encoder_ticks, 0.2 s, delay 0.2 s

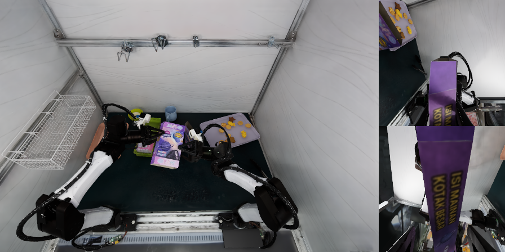R joints 29 77 36 61 -59 98, 227 -16 326, 1 98 18, 17 18 -97, 63. L joints -17 74 63 -5 59 -63, 299 69 348, 23 -96 -14, -17 -19 97, 27. Camera -125 -41 927, 63 -2 -78, -2 -100 1
2376,2926,2460,2742,1381,3157,63,1852,2895,2759,1990,2722,1336,27

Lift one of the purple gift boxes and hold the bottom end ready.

2395,2951,2468,2754,1388,3145,57,1852,2895,2759,1990,2722,1336,22
